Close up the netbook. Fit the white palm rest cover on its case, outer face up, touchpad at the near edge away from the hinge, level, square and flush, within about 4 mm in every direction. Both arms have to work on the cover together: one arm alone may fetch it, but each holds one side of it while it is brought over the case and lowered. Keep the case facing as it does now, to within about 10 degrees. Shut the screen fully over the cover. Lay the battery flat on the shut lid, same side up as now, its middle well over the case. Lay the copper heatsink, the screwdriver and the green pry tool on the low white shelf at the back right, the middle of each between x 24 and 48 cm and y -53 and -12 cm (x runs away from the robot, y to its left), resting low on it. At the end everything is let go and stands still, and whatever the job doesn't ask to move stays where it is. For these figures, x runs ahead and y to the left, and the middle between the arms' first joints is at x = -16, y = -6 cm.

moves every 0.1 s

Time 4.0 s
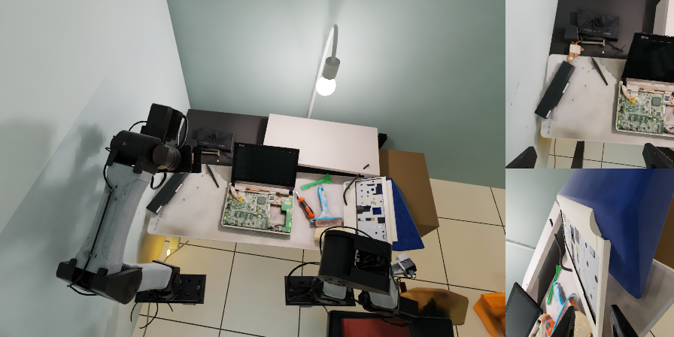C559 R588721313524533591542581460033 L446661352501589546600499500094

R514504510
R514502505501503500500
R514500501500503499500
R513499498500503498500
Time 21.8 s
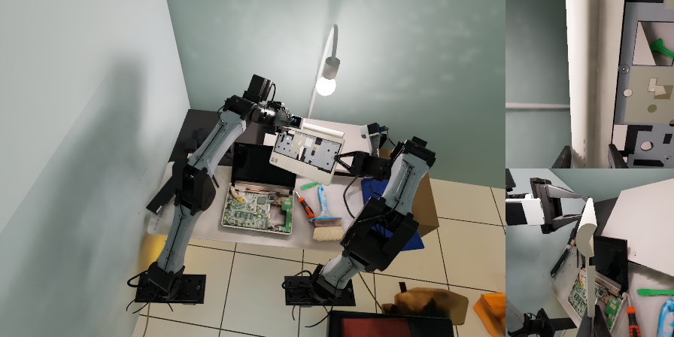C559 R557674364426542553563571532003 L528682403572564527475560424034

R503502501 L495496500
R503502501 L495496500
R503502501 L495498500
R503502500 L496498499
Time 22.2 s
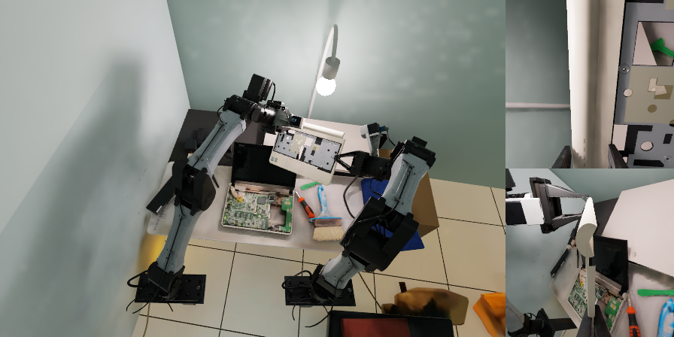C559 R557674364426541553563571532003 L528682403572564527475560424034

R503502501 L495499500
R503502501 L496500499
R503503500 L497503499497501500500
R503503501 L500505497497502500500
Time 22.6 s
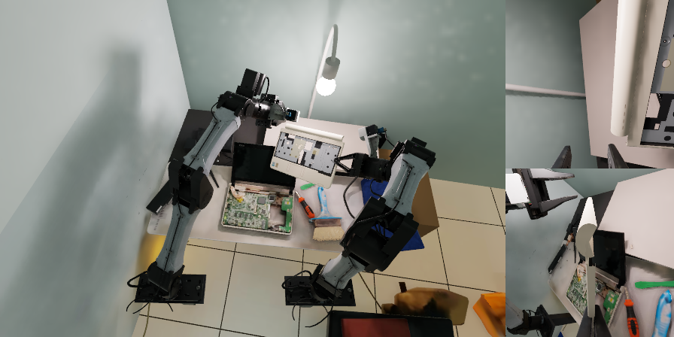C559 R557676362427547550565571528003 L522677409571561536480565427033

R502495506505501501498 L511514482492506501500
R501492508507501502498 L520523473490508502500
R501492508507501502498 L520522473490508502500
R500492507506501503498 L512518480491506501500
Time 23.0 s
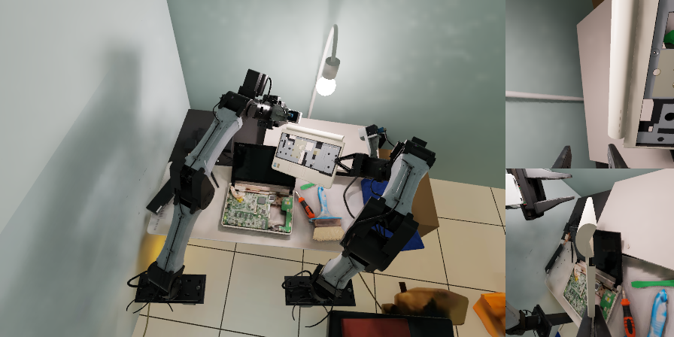C559 R558676363428547551566569529003 L526678405572562530477563426033

R499493505505500503498 L502513490493503501500
R499494503503500503498 L497509498496501501500
R499496501 L495504502
R499498500 L496498504
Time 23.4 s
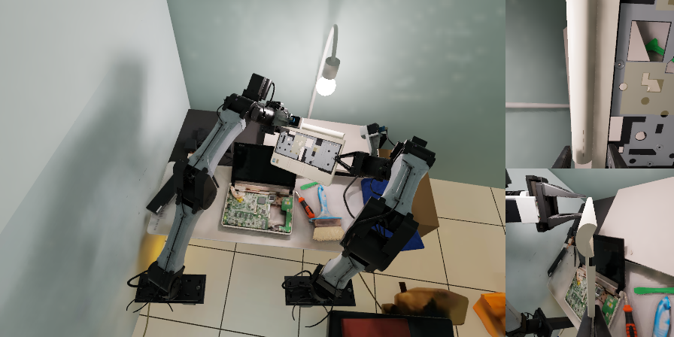C559 R558675364427543553564570531003 L527683402572565524474558423033

L497494504
L499494503
L500494501
L501494501
L501494501
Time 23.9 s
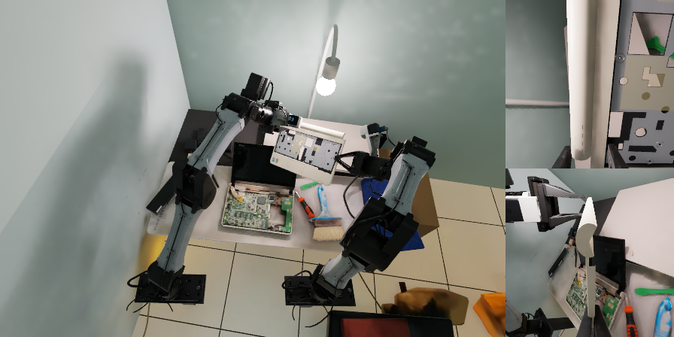C559 R558674364427543553564570532003 L526682403572565525474558423033

L501494501
L501496501
hold
hold
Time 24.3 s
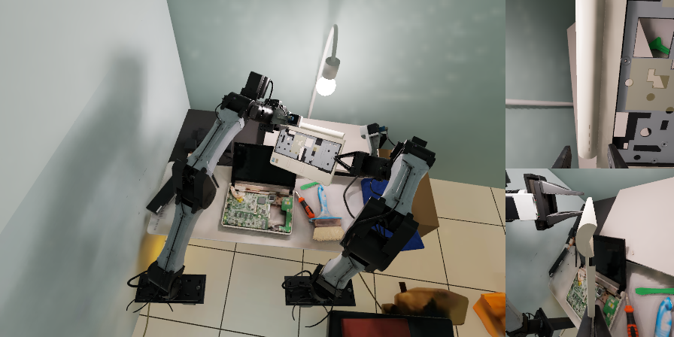C559 R558674364427543553564570531003 L526681403572564526475559423033

hold
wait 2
L501499501502501501494
L502498502504503503494
L502500502503503503500
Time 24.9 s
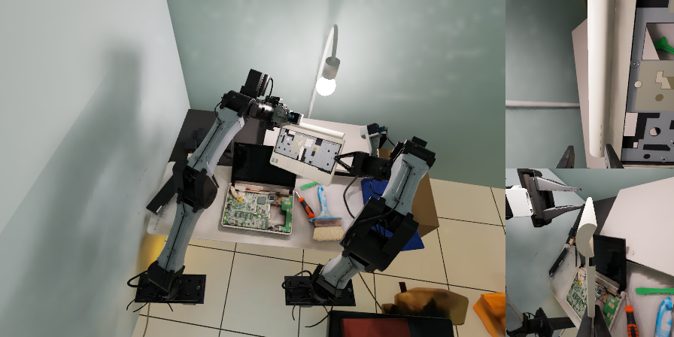C559 R557674364427543553564570532003 L527677405574562528474564427028

L501508499500502504500
L500519496496501505500
L502520496496500504500
L504517498497500503500
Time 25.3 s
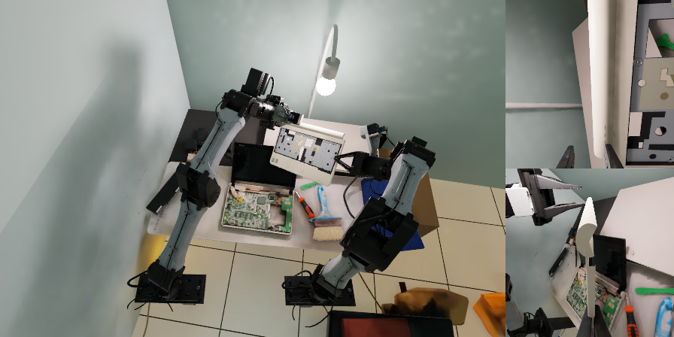C559 R557674364427543553564570532003 L527679405573563527472564428028

L504516499497500503500
L504511500
L504511500
L503512498498499503500
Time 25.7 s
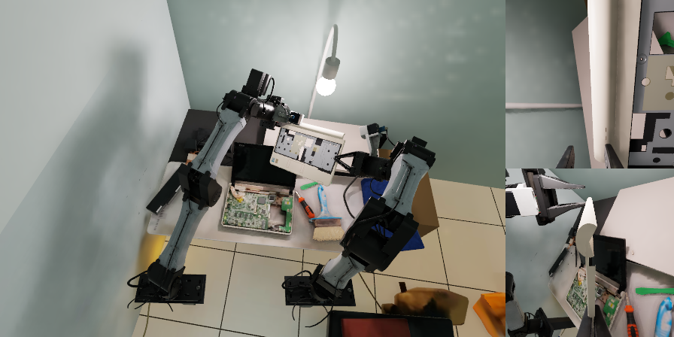C559 R557674364427543553564570532003 L527679406573562528473564428028

L502511497497499503500
L502510497497499503500
L502510497498499503500
L501509498498499502500
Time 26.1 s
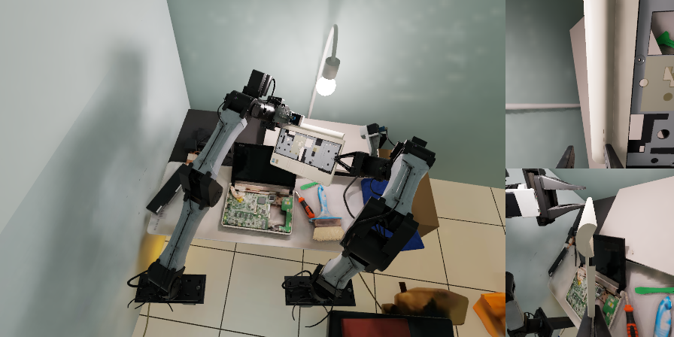C559 R558675363427543552564570531003 L528680405572564527472563428028

L501507499
L500505499
R500498501 L500504500
R500498501 L500504500
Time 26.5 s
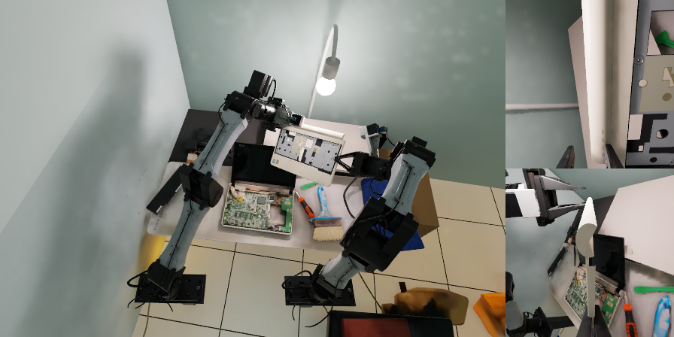C559 R558675363427544552565570531003 L528681405572564527472563427028

R500498501 L500504500
L500503500
R499497501
R498496502502500502498 L500494500
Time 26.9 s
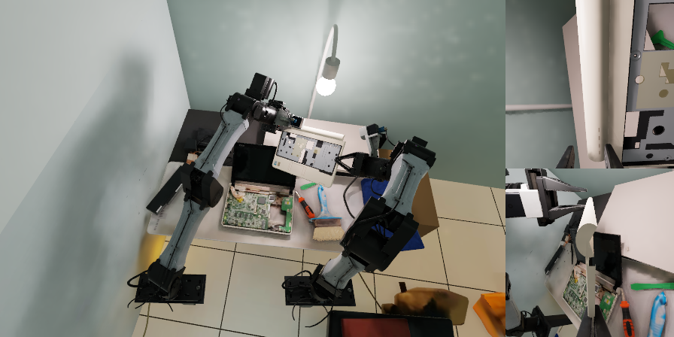C559 R558676363428547552566569530003 L528685405571566525471560425028

R498495502503500503498 L499491501
R498494502503500503498 L497489501
R498494502503500503498 L498489500
R498494502503500503498 L498490500
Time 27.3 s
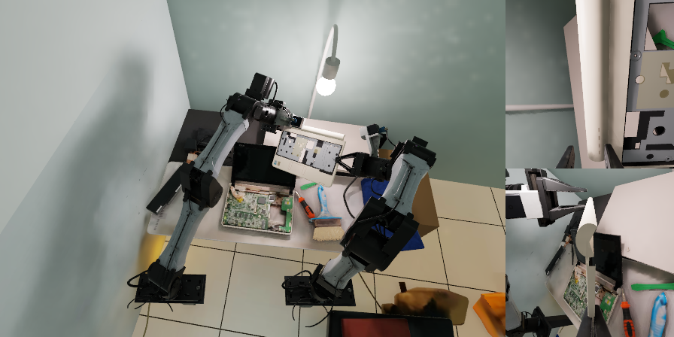C559 R558675363428545552565570530003 L528684405571565527471561426028

R498496501502500502498 L499493499
R498497501 L500497498
L501499498
L501499498
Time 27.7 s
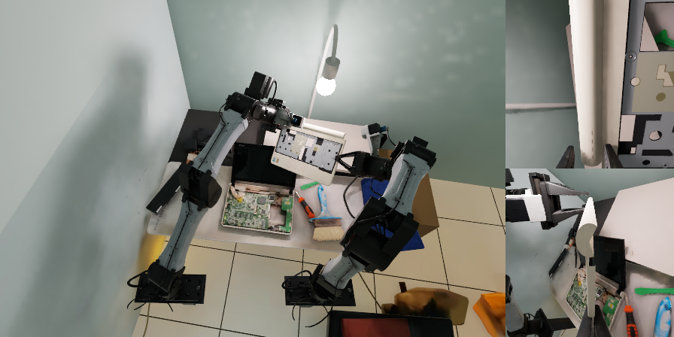C559 R558674364427543553564570531003 L528682405571565527472562427028

hold
hold
R500502499
R500502499
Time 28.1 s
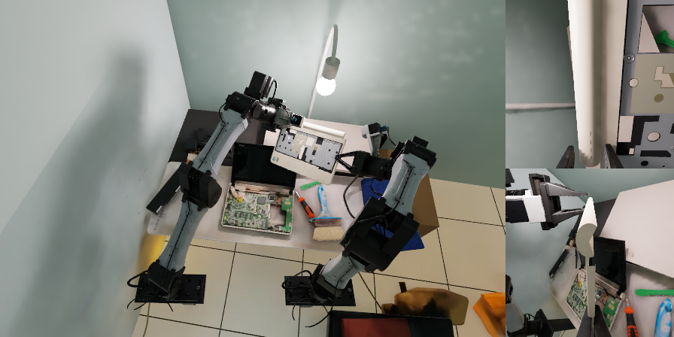C559 R558674364427542554563571532003 L528682405571565528472562427028

R500502499 L501502499
R500503499 L501503500
R500503499 L501503500
R500503499 L501503500499501500491
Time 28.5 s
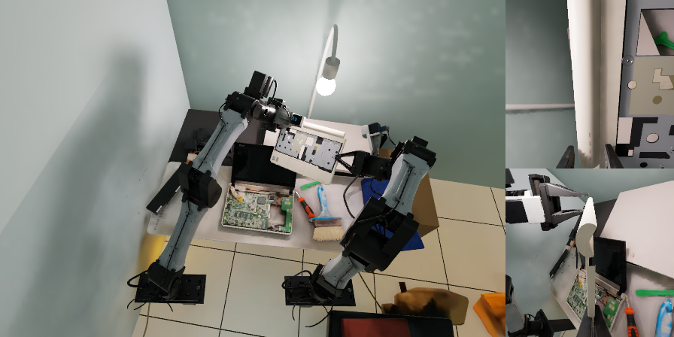C559 R558674364426542554563571532003 L528681405571564527472562427026

R500503498 L501503500499501500491
R501503498 L501504501499500500484
R502503498 L500508501499500501486
R502503498 L501507502500500501488
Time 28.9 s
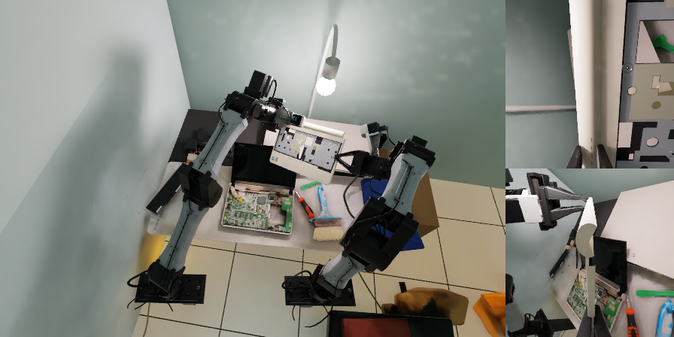C559 R557674364426542553563571532003 L528681404572564526472562427015

R502503498 L500506502500500501493
R502503498 L500506502500500501493
R502503498 L500505503500500501493
R501502498 L500504502
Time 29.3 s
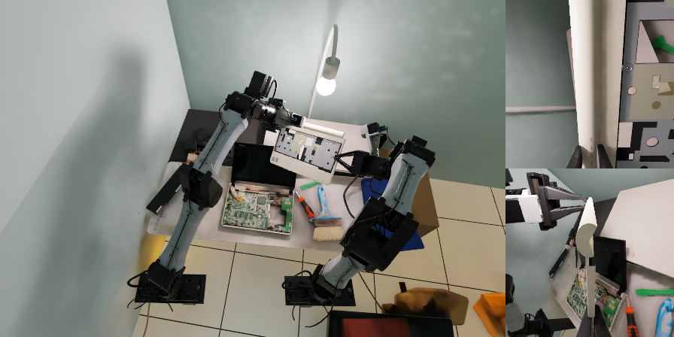C559 R558674364427543553564571531003 L529682404572564525472561426015

R500502498 L500503502
R499500499 L498500503
L497499503
L497499503
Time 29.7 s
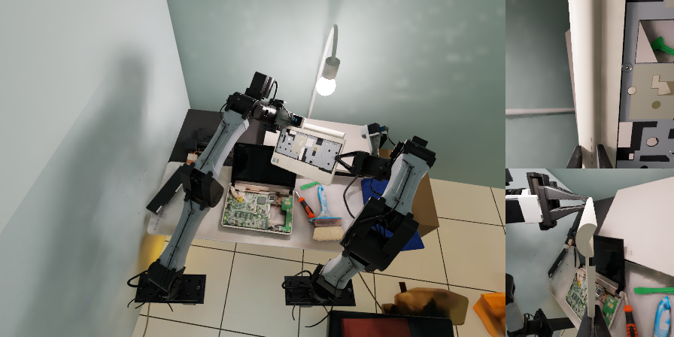C559 R558674364427543553564570530003 L529682404573564524471561426015

L497499502
L497499502
L498499502
L499499502
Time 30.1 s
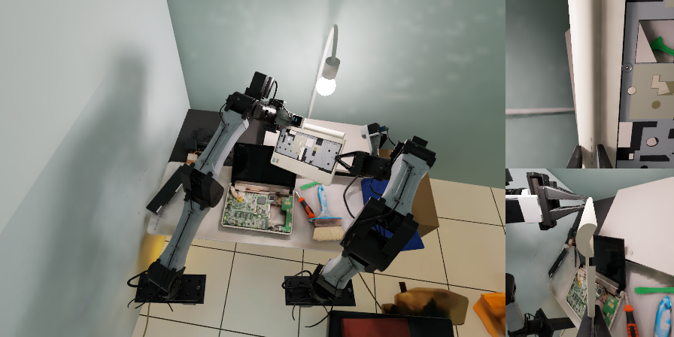C559 R558674364427543553564570531003 L529682404573564525471561426015

L499499502
L499500502
L499500502
L499501502
L499501502
L499500502
L499501502
L500501502
L500501502
L499501502
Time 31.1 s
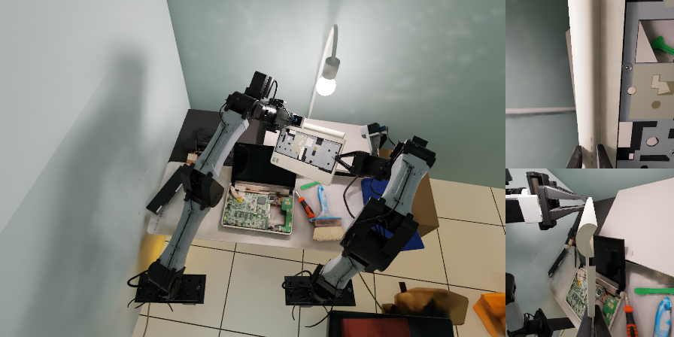C559 R558674364427543553564570531003 L529682404572564525471561426015

R500501499 L499501501
hold
R499501499
L498500501
R499500499 L498500501
R498500498 L498500500
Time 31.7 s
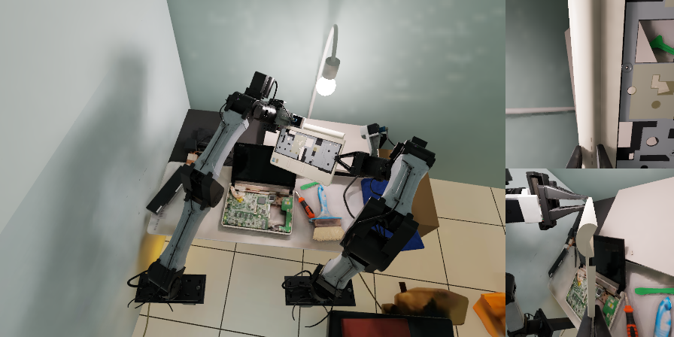C559 R558675364427543553564570531003 L529682404572565525471561426015

R498500498 L498500500
R498500497 L497500499
R497499498 L497500499
R497499497 L496499499
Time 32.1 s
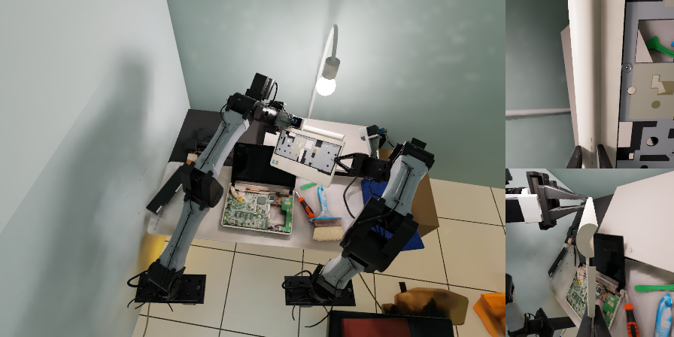C559 R558676363427544552564571529003 L529685403572566522470559425015

R496496498 L495493500503498499490
R496492499504499499498 L494487501504498499490
R496492499504499500498 L494487501504499499490
R495493499504499500498 L494488501504499500490
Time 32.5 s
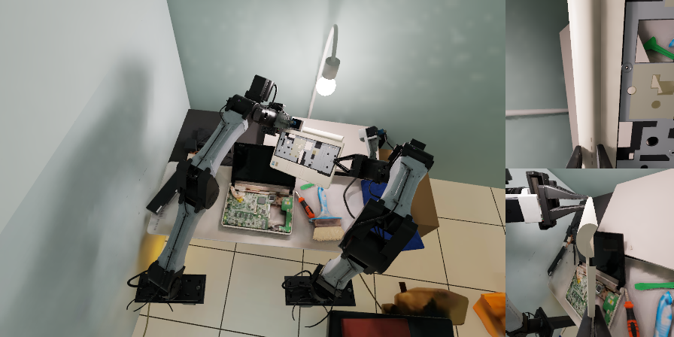C559 R557676362427545552564571529003 L529685402572565522470559425015

R495494499503499500498 L492490500503499500490
R494494498503499500498 L492489500503499500490
R493493498504499500498 L491488500504498500490
R493493499504499500498 L491488500504498500490
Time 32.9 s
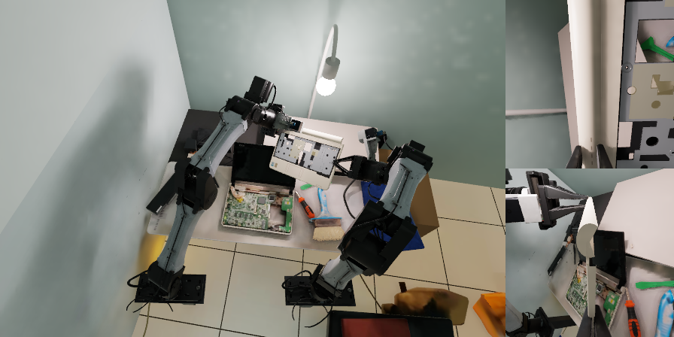C559 R556677361428545552564571528003 L528686401572565522470559425015

R494493499503499500498 L491489500504498500490
R495492501504499500498 L493488502504498499490
R496493502503499501498 L493489503503498500490
R496494502503499501498 L493490503503498500490
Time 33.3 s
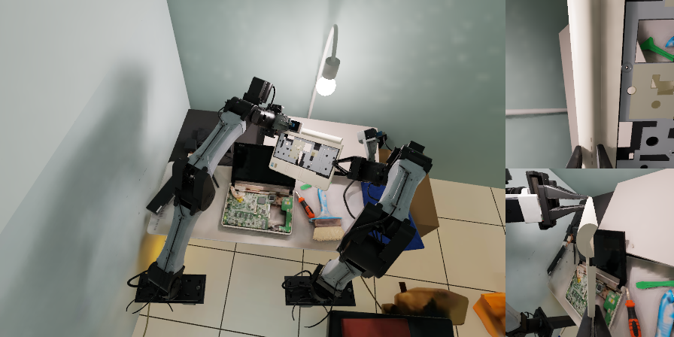C559 R556677361428545553565570529003 L528685401573565523470560426015

R496494502 L493490503502498500490
R496494502 L493490503
R496494501 L494491502
R497495501 L494491502
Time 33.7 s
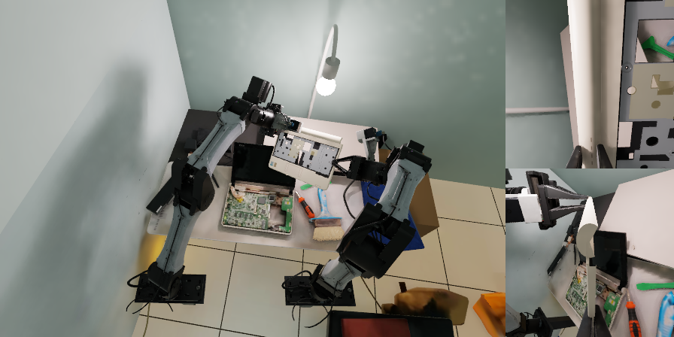C559 R556676361428544553565570530003 L527684401573564524471561426015

R498496500 L496493501
R499498500 L497497501
hold
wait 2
R500500500499500501509
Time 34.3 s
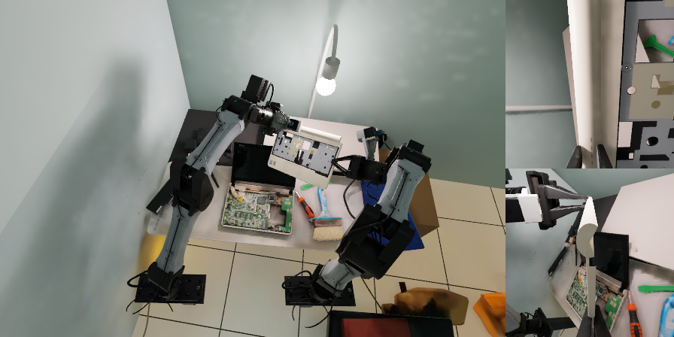C559 R555675361427543553565570532003 L526682401572564525471562427015

hold
hold
hold
hold
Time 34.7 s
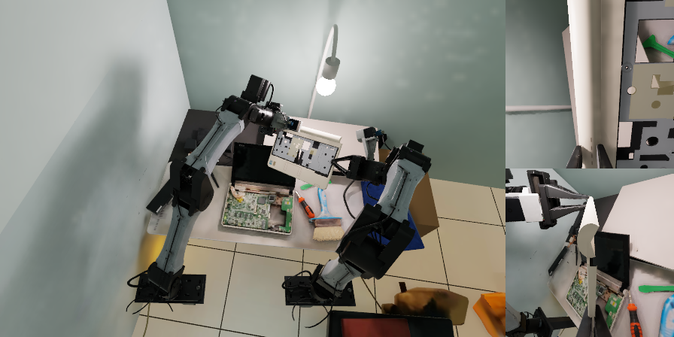C559 R555675361427543553564569532003 L526682401572564525471561427015

hold
R500504499494502502500 L489509494495496507490
R499508497488504504500 L478518488490492513490
R497513496485505504500 L471521483487489517490
R497517496483505503500 L468522481487488519490
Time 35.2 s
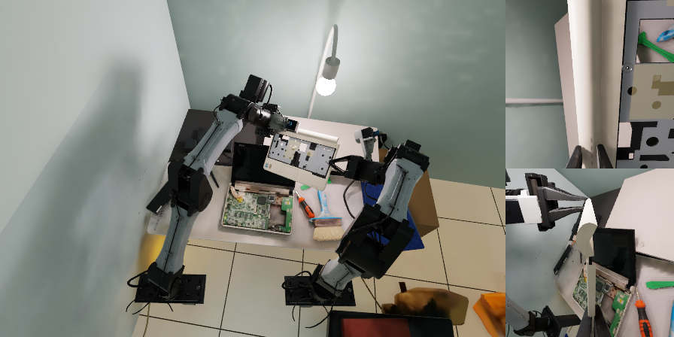C559 R552675360425543550561574527003 L522684399567570524470555422015

R498522495483505501500 L466524479487488520490
R498528493481506500500 L465525476486488520490
R498534492481506498500 L464526473486488520490
R498536491481506496500 L464525472486489519490
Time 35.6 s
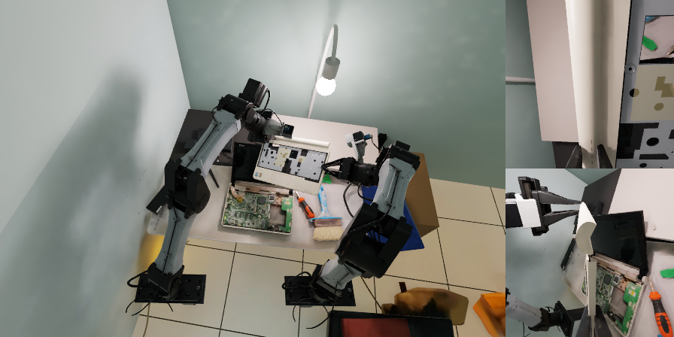C559 R547680358422545544557580517004 L513690393553582521471541413015

R499539491482505494500 L464523471487489518490
R499541492483505493509 L464522471488489518490
R499547493483504491500 L463524470488488518490
R498550493484504490500 L463525469489488517490
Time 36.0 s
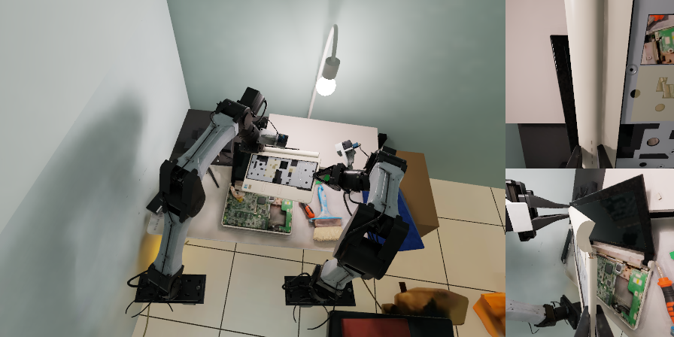C559 R542688355421550536555583507006 L504697386537591515474526407015

R496554493485503490500 L463527469489489517490
R495557494487503489500 L463529470490489516490
R494561494488502488509 L466532471490490515490
R493565493489501488500 L468535470490491514490
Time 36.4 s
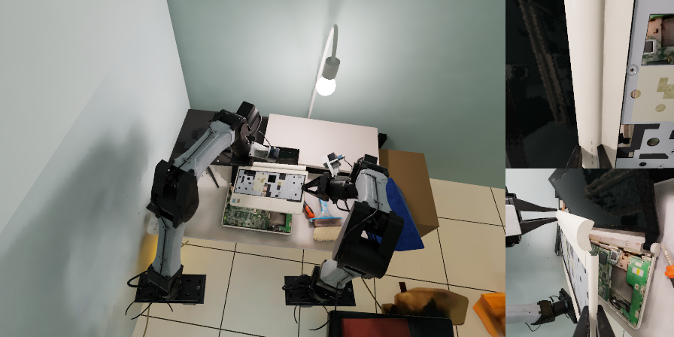C559 R535701351420553527555583498008 L493708377522597507479512403015

R495563492490500488500 L474535472491492511490
R496562491491499490500 L479534474492494509490
R499555491491499491500 L484529476492495507490
R501549489490499492500 L487524478493496507490
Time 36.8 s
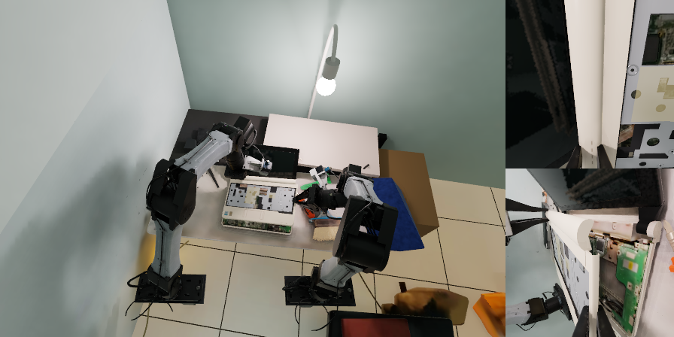C559 R529714346419555519555583493008 L486720371514599500483503402015

R505537492493500491500 L493513483495497505490
R508529495495501491500 L497505488496497503490
R510524497496502491500 L499500491498498503490
R510522497496501491500 L499499490497498502490
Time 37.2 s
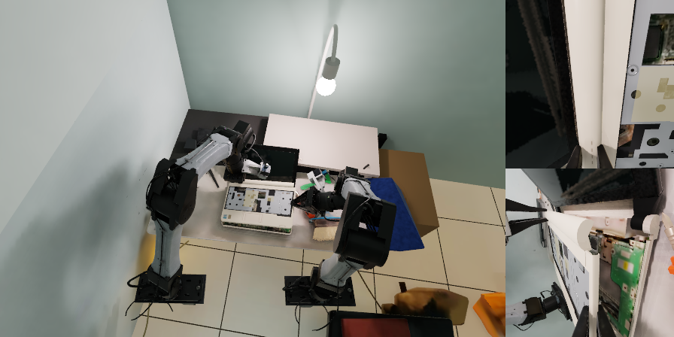C559 R528716346419556518555583492008 L485722370513599499484502401015

R510522496495501491500 L499499490497498503490
R510522496495501491500 L499499489497498503490
R509521496495501491500 L499498489497498502490
R509518496495501492500 L500498490497498501490
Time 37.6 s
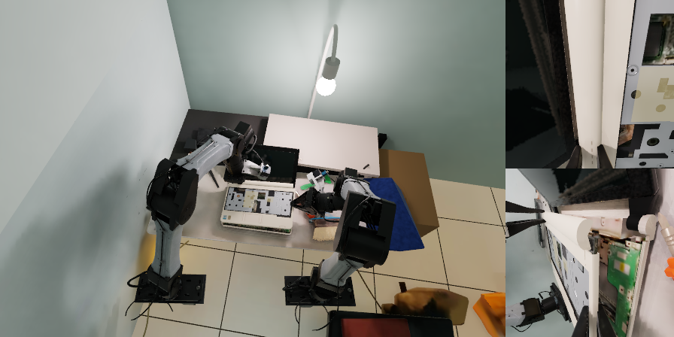C559 R528718345419556518556583492009 L484723369510599499485501401015

R509515496496501492509 L501497492497499500490
R508512497496501493500 L502495494
R507511497496501493500 L503495496
R507509497497501494500 L504495498499502497490
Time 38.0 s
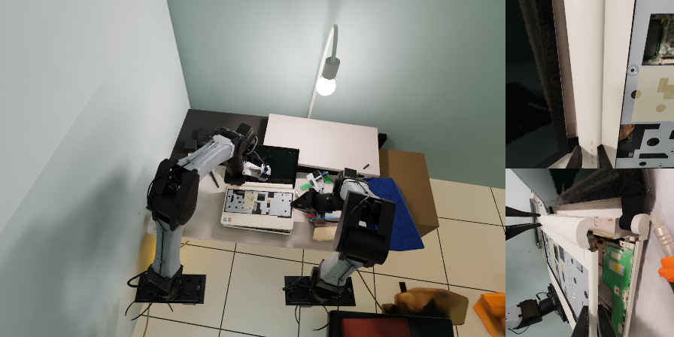C559 R529719345420558518557582491009 L483723368507600498488499401015

R506508497497500494500 L504495498499503497490
R506507497498500495500 L504495499499503497490
R505505498498500496500 L503495500500503497490
R504504498 L502495500500503498490
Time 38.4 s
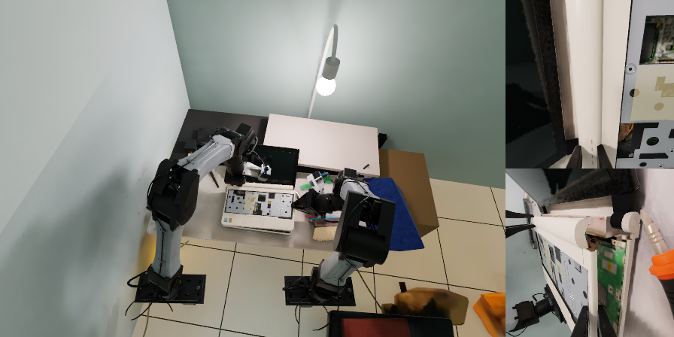C559 R529721345422560517560580489010 L484723367508600497488498401015

R503503498 L501496501501503498490
R503502499 L501496501501503499490
R502502499 L501496501
R502502500 L500496501
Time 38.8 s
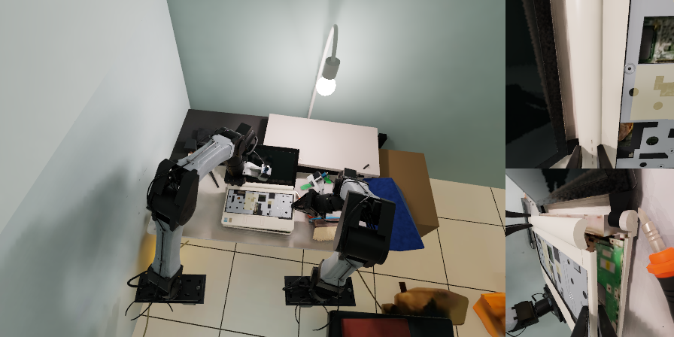C559 R529721345422561516560579489010 L484723367509600497487498401015

R502502500 L500497501
R502502500
R502502500
R502502500
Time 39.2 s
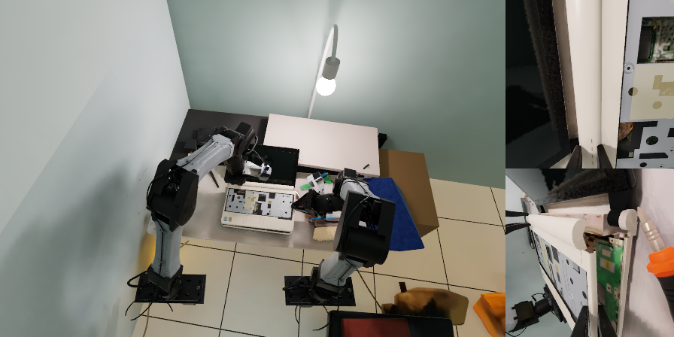C559 R529721345423561516560579488010 L484722368510600498486499401015

R502501500
R502501501
R502500501
R502500501 L498501499
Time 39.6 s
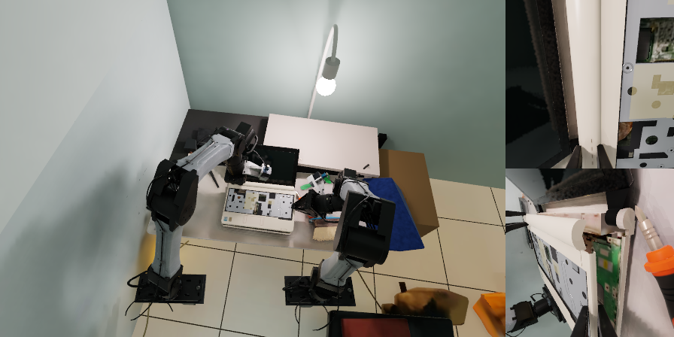C559 R530721344423562516561579488010 L485722367510599498485499401015

L498501499
L498501499
L498501499
L498501499
L498501499
L498501499
hold
R500502501 L498504499499499500490
R500504501500500500500 L498507499
R499506501499500500500 L498509500498499500490
R498508501498500500500 L497512499497499500490
R498509500 L497514500497500500490
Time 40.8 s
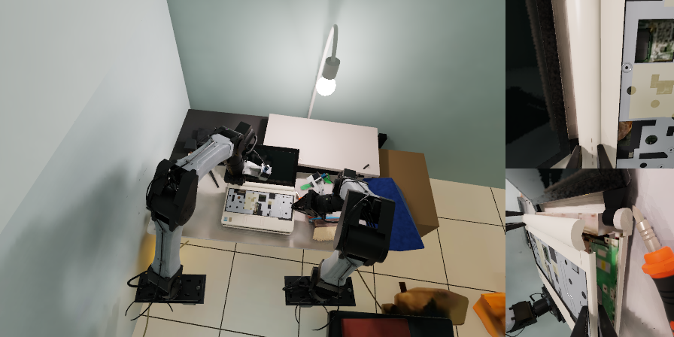C559 R530722345423562515561579488010 L484722367511599497486499401015

R497509500497500499500 L496516500497500500490
R498509499 L497518499497500500490
R498508499 L497519499
R499508499 L499519499
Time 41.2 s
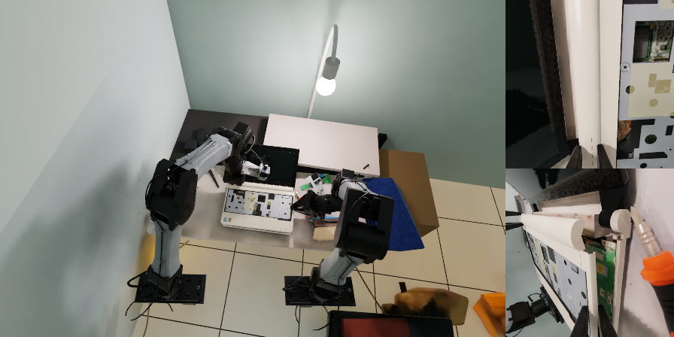C559 R529724345423562515561578488010 L484722367512599496486498401015

R499508500 L499519500
R499507500 L499518500
R499506500 L499517500
R499505499 L499516500
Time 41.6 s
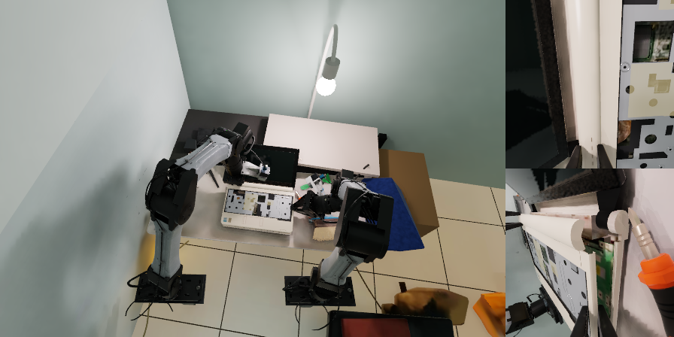C559 R529725345423562515561578489010 L484723367513599497486498401015

R499504499 L499516499
R499504499 L499516499
R499504499 L499514499498500502490
R498502499 L498511499498500503490
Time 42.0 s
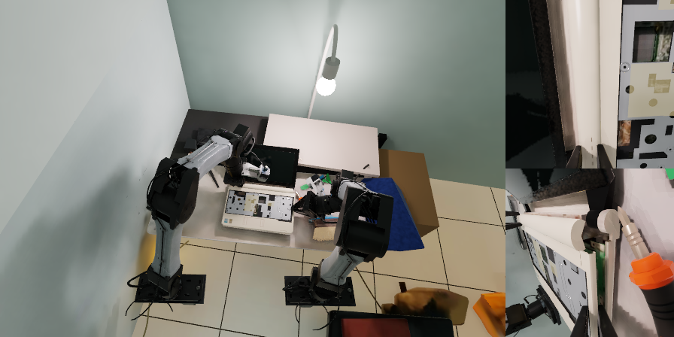C559 R530726344425564514563577487010 L485726367514599495485497401015

R497499500 L497507500
R497497501 L496504500
R497496502 L496502501
R497496502501500503500 L496501501
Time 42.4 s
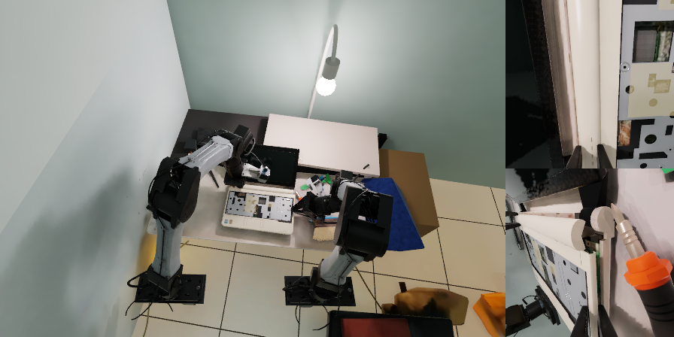C559 R530727344425565513564576486010 L484727367513599493485495401015

R497496502501500503500 L496501501
R497496502 L497501501
R497496502 L497501501
R497495502 L497501501
R498495502 L497501501
R498495502 L497501501
R498496502 L497501501
R499497501 L497501501
R499497501 L498501501
R499497501 L498501501
R499497501
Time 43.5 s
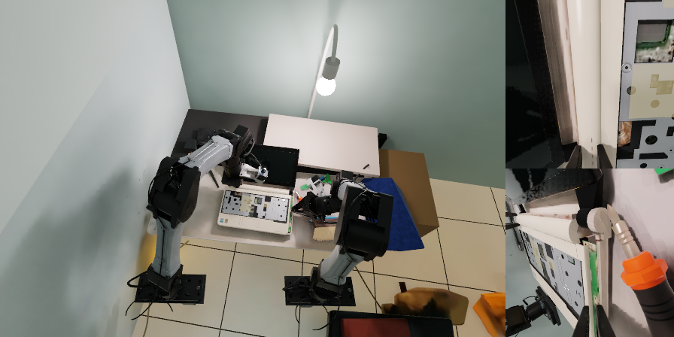C559 R530727344425565513564576485008 L481727368507600495485496401015

R497496501 L510500498499499495490
R497497500 L511500497499499494490
R497497500 L511500497499499494490
R499493500501499502514 L511500497499499494490
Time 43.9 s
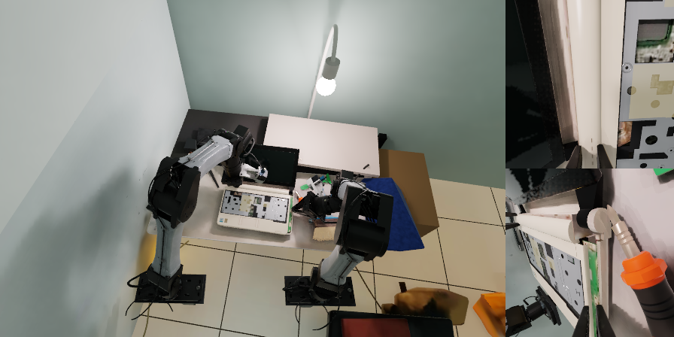C559 R530727344425565513563576485011 L481727368506600495485496401015

R502490500501500501514 L510500497499499494490
R504484500502500501508 L510497498499499495490
R506480499 L509493498499499495490
R504477499 L509489499499499496490
